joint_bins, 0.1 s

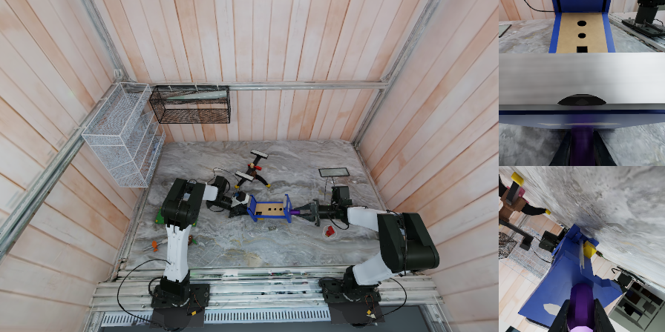R joints 2 89 33 -2 -65 86, 275 -145 86, 20 91 -36, -81 -5 -58, 22. L joints -16 126 67 -20 71 79, 318 47 21, -21 -93 -31, -98 22 1, 20. Camera -117 59 880, 63 -1 -78, -2 -100 0

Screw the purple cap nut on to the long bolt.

128 128 128 127 128 128 20 128 128 128 128 128 128 18
